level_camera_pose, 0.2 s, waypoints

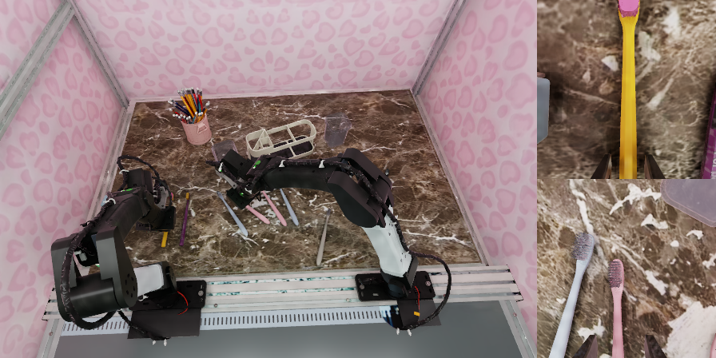R -108 814 452, -32 91 27, 64 0 77, 33. L -329 831 365, -1 98 20, 100 0 3, 23. Camera 847, -2 85 53, 100 2 0
R473703363468591527564500577033 L418708341499598520600500503023

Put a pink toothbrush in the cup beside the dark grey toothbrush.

R473707363469591527565500576034 L418708341499598520600500503024
